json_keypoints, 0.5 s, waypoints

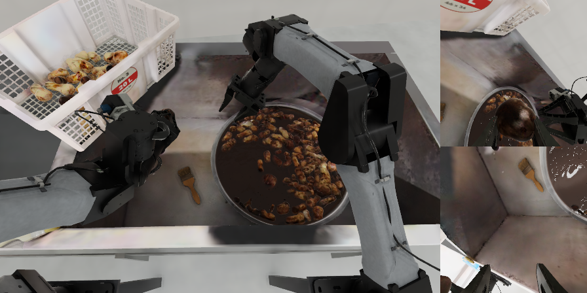R 430 -44 40, -21 53 -82, -34 -83 -44, 48. L 368 111 104, 89 -16 -42, 22 -67 71, 35. Camera 56 -4 552, 47 -2 -88, -2 -100 1
{"right": {"points": [455.9, -106.7, 138.4, 441.7, -15.4, 54.6, 418.6, -71.8, 24.6]}, "left": {"points": [260.5, 129.9, 155.0, 373.7, 92.7, 124.1, 361.6, 129.7, 84.7]}}

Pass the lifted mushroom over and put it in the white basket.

{"right": {"points": [463.2, -134.7, 109.3, 449.2, -53.6, 16.9, 431.9, -106.9, -7.2]}, "left": {"points": [290.1, 174.2, 223.6, 400.0, 134.3, 185.4, 389.4, 174.5, 151.0]}}
